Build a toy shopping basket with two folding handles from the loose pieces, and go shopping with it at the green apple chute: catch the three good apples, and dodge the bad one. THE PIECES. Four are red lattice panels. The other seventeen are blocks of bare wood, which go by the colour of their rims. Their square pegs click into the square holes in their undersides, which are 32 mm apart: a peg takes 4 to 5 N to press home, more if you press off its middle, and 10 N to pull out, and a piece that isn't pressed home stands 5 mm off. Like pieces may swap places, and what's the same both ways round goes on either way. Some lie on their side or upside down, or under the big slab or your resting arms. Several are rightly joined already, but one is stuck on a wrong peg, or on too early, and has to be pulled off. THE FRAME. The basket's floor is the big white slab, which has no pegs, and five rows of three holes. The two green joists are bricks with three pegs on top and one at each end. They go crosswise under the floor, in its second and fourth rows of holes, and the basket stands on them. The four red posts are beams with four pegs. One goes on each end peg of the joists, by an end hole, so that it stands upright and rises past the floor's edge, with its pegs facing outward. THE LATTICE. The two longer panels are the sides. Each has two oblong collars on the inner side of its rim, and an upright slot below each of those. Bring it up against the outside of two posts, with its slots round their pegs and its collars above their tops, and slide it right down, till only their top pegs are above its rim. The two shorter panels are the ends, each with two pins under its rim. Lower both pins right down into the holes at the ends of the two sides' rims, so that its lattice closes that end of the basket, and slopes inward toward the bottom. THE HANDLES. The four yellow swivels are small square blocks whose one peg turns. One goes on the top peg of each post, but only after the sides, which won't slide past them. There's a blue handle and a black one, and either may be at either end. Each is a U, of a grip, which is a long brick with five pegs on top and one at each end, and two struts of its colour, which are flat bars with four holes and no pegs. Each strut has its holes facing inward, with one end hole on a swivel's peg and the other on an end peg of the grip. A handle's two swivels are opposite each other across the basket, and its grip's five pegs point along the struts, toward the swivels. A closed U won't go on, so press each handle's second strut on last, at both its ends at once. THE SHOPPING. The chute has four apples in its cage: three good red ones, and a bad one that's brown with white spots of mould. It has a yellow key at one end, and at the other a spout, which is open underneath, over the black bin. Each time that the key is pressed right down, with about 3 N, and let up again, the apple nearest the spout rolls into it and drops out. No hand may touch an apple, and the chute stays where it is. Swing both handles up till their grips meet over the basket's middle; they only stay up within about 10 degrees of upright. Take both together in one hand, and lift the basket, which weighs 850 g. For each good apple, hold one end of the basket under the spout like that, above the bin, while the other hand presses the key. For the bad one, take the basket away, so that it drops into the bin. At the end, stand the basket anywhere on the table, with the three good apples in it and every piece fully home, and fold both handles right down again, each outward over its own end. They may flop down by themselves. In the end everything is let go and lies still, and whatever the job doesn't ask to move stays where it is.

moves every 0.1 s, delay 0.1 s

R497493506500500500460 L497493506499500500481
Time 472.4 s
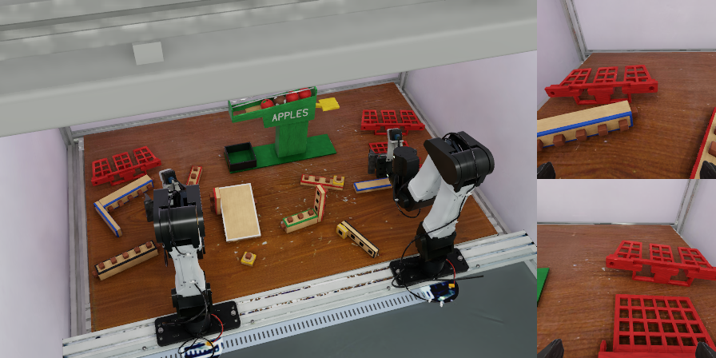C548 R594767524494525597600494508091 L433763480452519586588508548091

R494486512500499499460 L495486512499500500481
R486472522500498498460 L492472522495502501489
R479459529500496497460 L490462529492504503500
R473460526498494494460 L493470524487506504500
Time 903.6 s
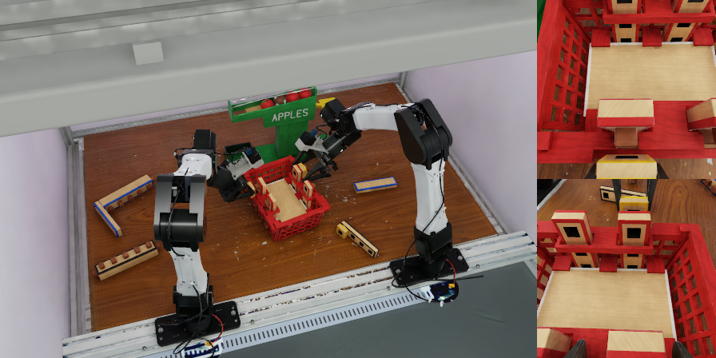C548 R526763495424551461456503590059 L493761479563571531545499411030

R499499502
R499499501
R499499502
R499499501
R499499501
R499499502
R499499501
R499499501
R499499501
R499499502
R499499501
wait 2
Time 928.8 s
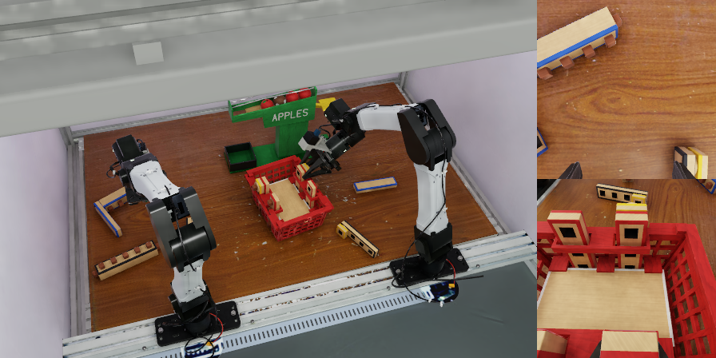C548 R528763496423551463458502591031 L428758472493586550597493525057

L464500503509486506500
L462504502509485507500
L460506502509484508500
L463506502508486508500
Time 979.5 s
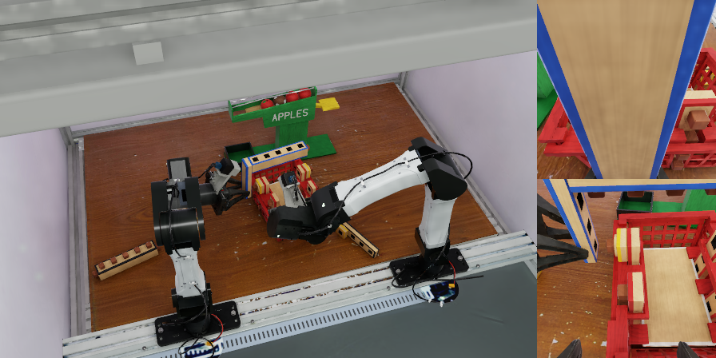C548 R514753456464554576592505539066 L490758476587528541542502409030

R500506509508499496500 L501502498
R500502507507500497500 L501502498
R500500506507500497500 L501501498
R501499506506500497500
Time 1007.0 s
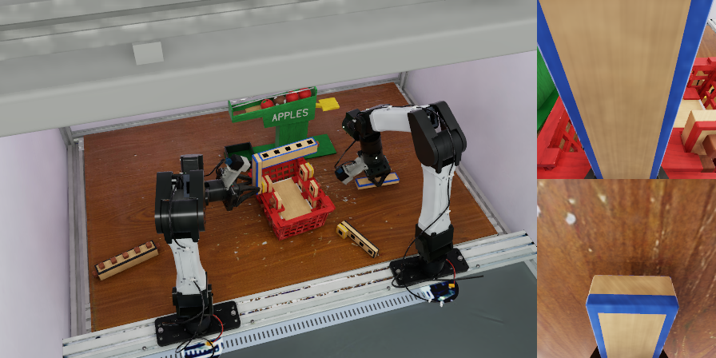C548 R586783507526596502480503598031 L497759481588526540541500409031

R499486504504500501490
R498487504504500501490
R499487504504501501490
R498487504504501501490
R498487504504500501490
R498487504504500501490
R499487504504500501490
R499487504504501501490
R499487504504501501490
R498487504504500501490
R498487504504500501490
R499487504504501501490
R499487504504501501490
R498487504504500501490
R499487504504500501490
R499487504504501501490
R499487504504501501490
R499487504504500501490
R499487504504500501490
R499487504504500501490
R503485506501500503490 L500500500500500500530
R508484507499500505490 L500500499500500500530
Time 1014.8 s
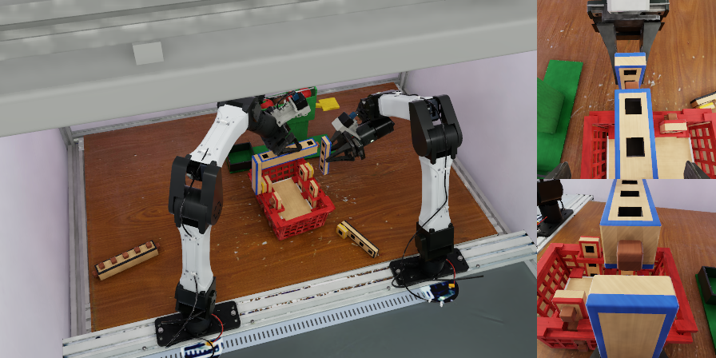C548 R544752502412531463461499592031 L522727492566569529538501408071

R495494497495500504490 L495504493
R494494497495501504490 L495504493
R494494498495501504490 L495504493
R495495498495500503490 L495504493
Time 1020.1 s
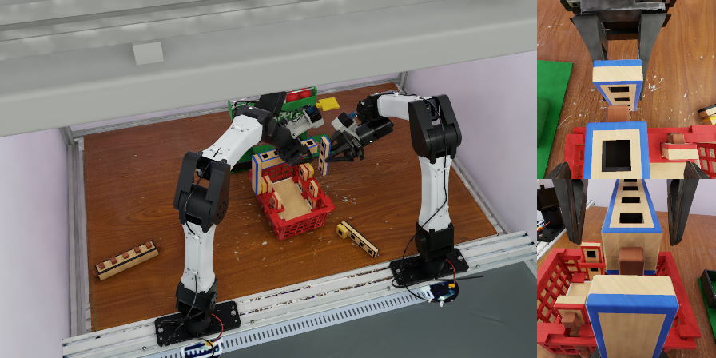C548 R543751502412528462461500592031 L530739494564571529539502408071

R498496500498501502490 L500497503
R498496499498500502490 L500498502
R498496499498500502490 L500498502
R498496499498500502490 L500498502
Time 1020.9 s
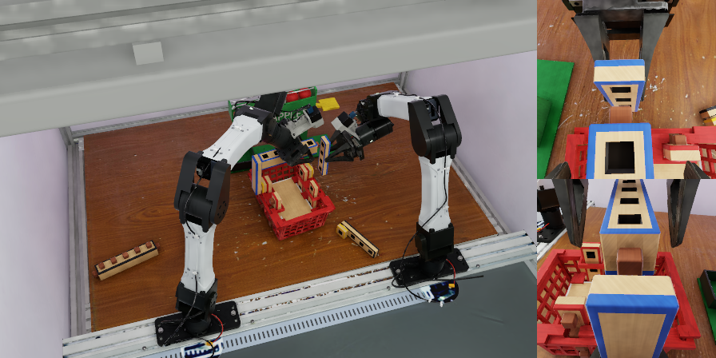C548 R543751502412528462461501592031 L530739494564571530540502408071

R498496499 L500498501
R498496499 L500498501
R498496499 L500498501501499500460
R498496499 L500498501501500500460
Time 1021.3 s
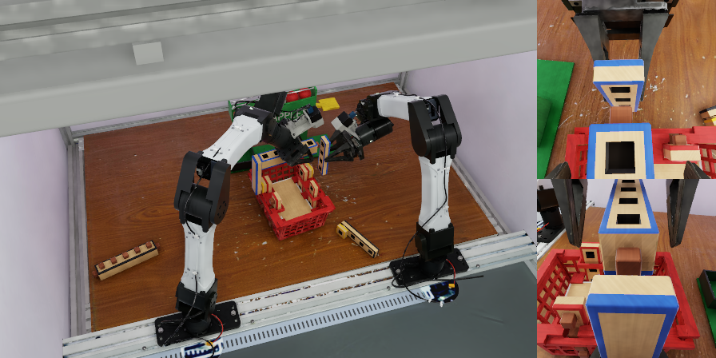C548 R543751502412528462461501592031 L530739494564571530540503408062

R498496499 L500498501501500500460
R498496499 L500498500501500500467
R498497499 L500498500501500500469
R499498499 L500498500501500500469
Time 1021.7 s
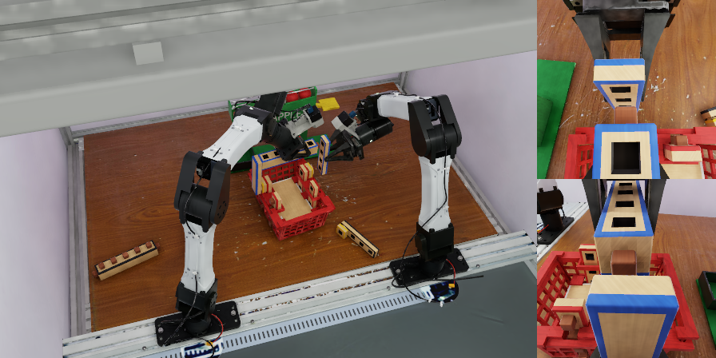C548 R543751502411527463461501592031 L530739494564571530540503408031

R499499499 L500498500501500500469
hold
hold
hold
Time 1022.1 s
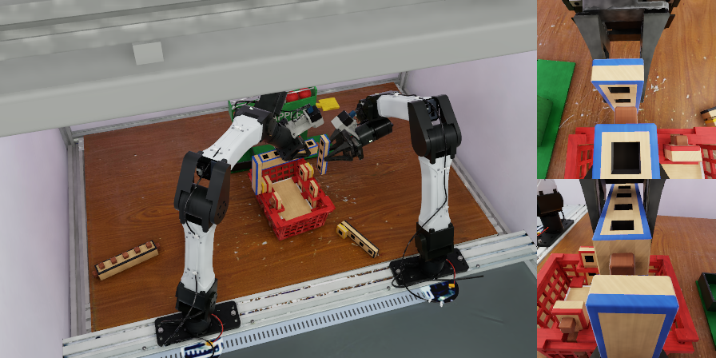C548 R542750502411526463462501592031 L530739494564571530540503408031

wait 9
L500499501499500499490
L499500502497501499490
L499500502496501499490
L499500503495501498490
L501500502495502498490
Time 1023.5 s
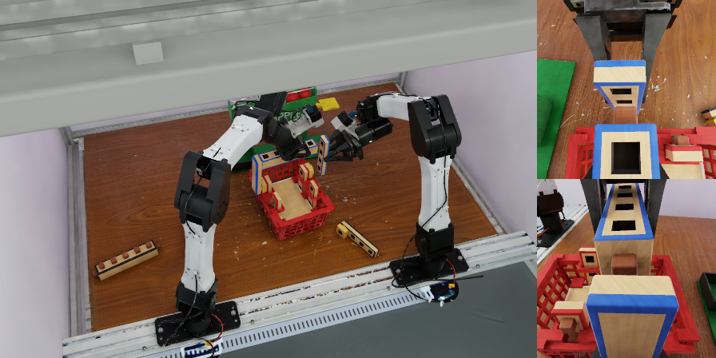C548 R542751502411526463462502592031 L530739495563571530540503409031

L501500501496502498490
L501500500496501498490
L501499500497501498490
L501499500497501498490
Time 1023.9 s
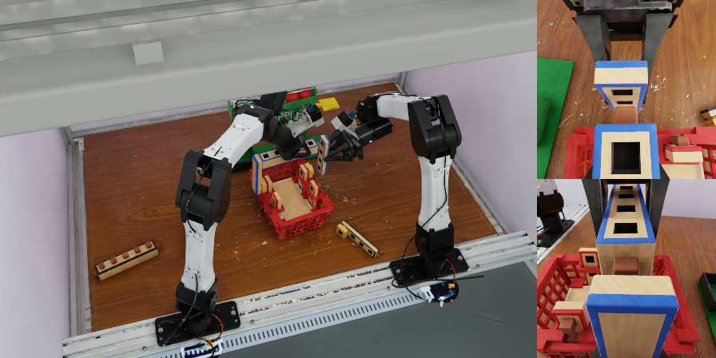C548 R542750502411526463462502592031 L530739495563572529540502408031

L501499500497502498490
L501499500497502498490
L501499500497501498490
R499499499501499499490 L501499500497501498490
R497499499 L501499500497501498490
R496499498502499498490 L501499500497501498490
R496499499503499498490 L501499500497501498490
R498500500503500498490 L500499500497501498490
R500503501502500498490 L500499500497501498490
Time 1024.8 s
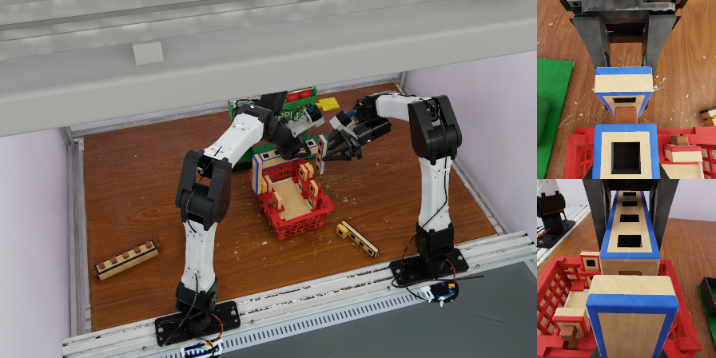C548 R541749501411526462461500592031 L530739495563572529540502408031

R501505502 L500499500497501498490
R501505502 L501500500497501498490
R501505502 L501500500498501498490
R501505502 L501500500498501498490
R501505502 L501500500498501498490
R501505502 L501500500498501498490
R501505502 L501500500498501498490
R501505502
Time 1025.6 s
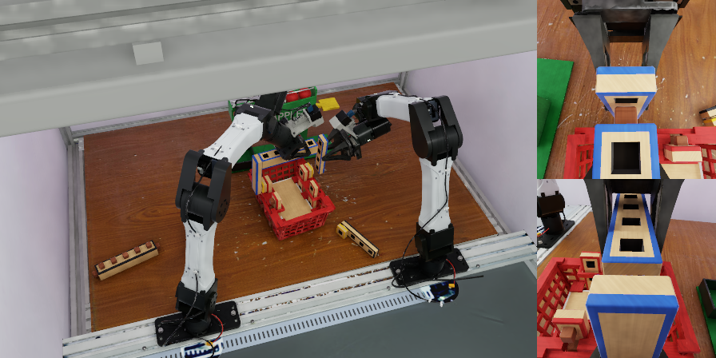C548 R541749501411526462461499592031 L530739495564571528540501408031

R501505502
R501505502
R501505502
R501504502
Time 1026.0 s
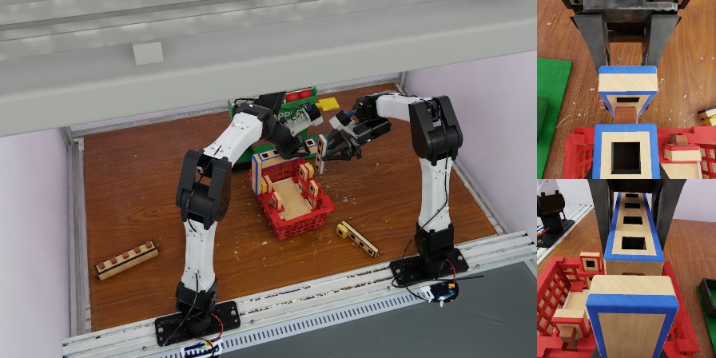C548 R541749501411527462461499592031 L530739495564571528540499408031

R501503501
R500502501
R500502501
R500502501
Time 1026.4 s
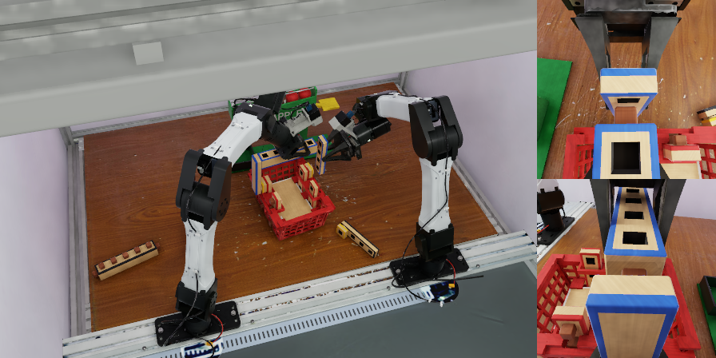C548 R541749501412528462461499592031 L530739495565571527540499408031

hold
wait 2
R500501501499500498490
R500500502498500497490
R500500502498500497490
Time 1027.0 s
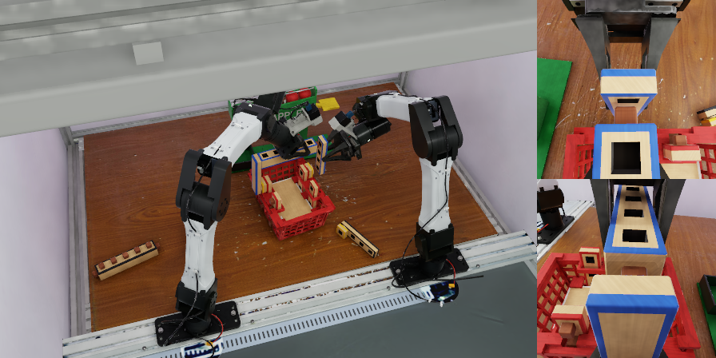C548 R541750501412529462461500592031 L530739495565571527540499408031

R499499502
hold
hold
hold
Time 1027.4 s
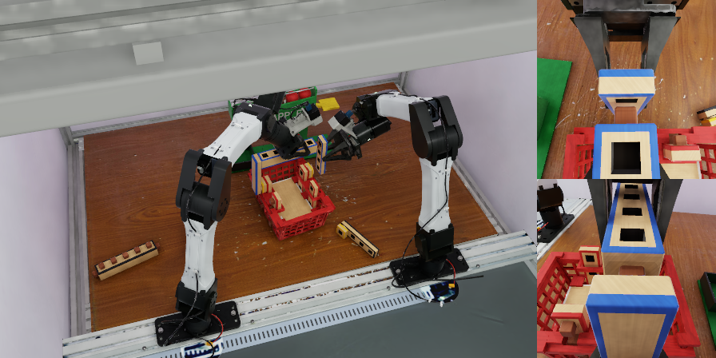C548 R541750501412530462461501592031 L530739495565571527540499408031

hold
hold
hold
R500502500
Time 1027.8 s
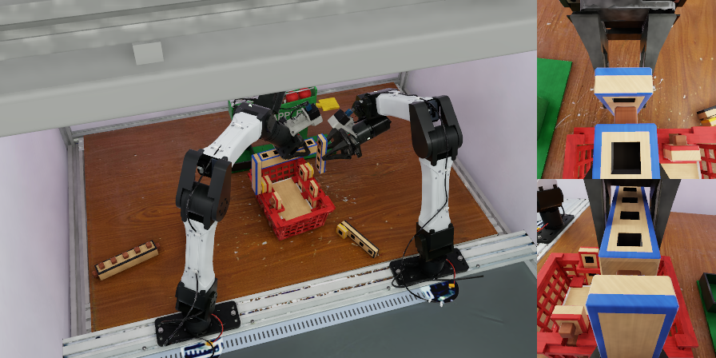C548 R541749501413530462461501592031 L530739495565571527540499408031

hold
hold
hold
hold
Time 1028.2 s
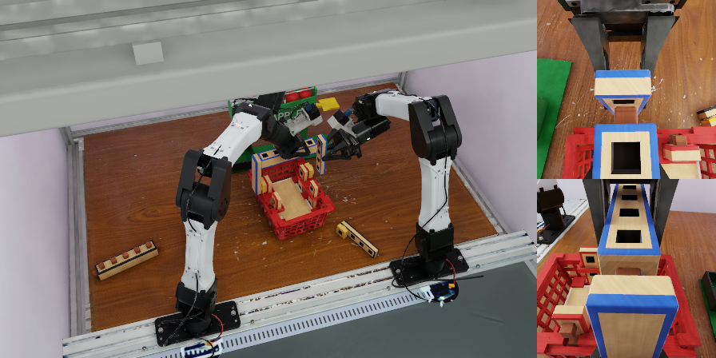C548 R541749501413530462461503592031 L530739495565571527540499408031

R500501500
R499501500501500499490
R498501499
R496501498501499499490
R495500498
R495500498
R496500499
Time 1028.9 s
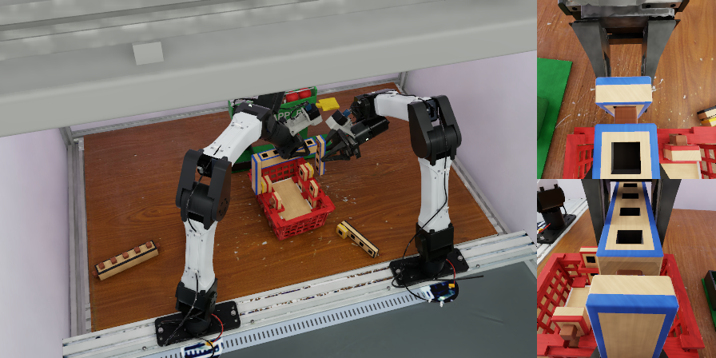C548 R540750501413531461460504592031 L530739495565571527540499408031

R496499499
R497499498
R497499498
R497499498
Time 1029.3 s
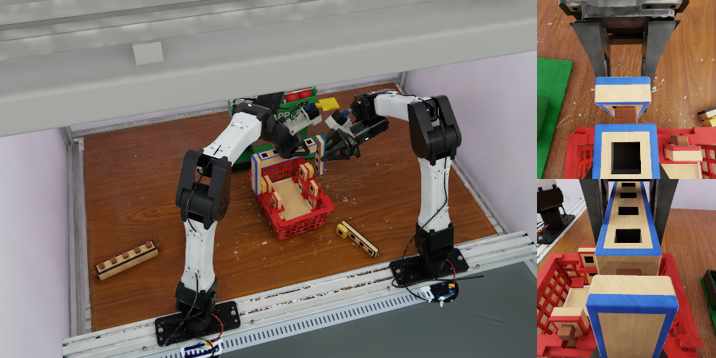C548 R540750501413531462461504592031 L530739495565571528540498409031

R497499498
R497499498
R497499498
R497497498501499501490 L499502500499500501490
R497495497500499502490 L498504501499499502490
R498493496 L497505501
R497492496 L496506501499499503490
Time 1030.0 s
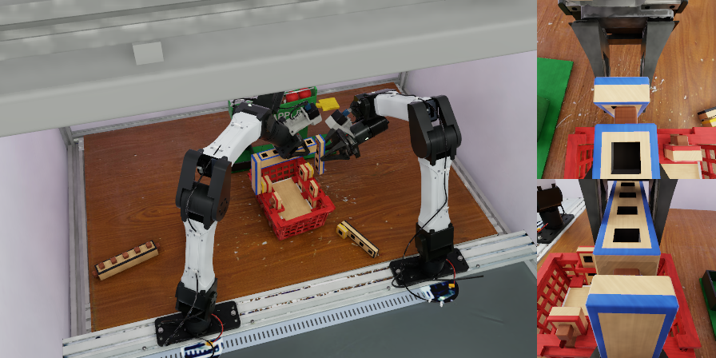C548 R540750502413531462461503592031 L530739495565571528540498409031

R497491495499499503490 L496507502499499503490
R497490495499499503490 L495507502499498503490
R497489495499499504490 L495508502498498504490
R497488494499499504490 L494509502498498504490
R497491495499499503490 L496506502499499503490
R496494495499499502490 L498503501499499502490
R496496496499499501490 L500501500500500501490
R496498496500499500490 L501499499
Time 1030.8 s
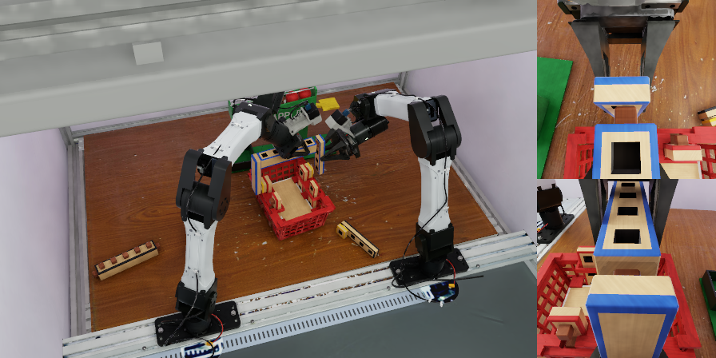C548 R540750501413531462461504592031 L530739495565571527540498409031

R496498496
R496498496
R496498495
R497498495
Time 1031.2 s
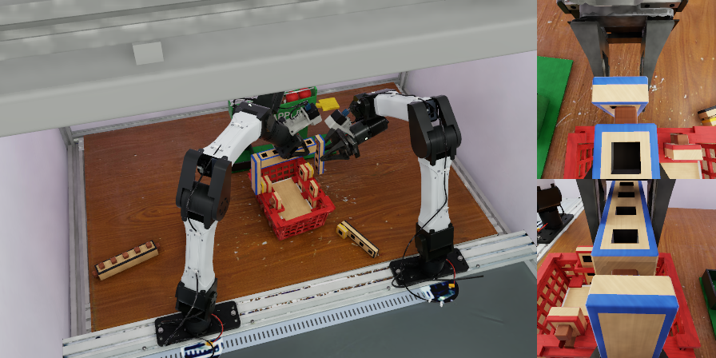C548 R540750502413532462461504592031 L529739495565571527541498409031

R497498495
R497498495
R497498495
R497497495
R498497495 L499500502
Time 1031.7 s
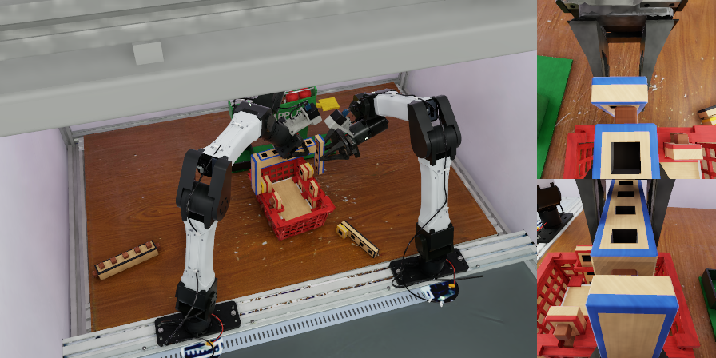C548 R539750502413532462461504592031 L529739495564572527541498409031

R499497496499499501490 L497501504501499501490
R499496495 L496501505
R499495494 L495502505502498502490
R499494493498498501490 L495502506502497502490
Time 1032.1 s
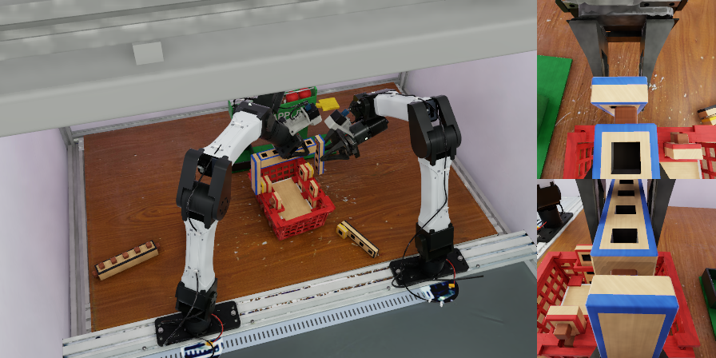C548 R540750502413532462461504592031 L529739495564572527540498409031

R499493492498498502490 L494502507502497502490
R499492492498498502490 L493503508502497502490
R498493492499498502490 L493503508502496502490
R497494494 L495502506502497502490
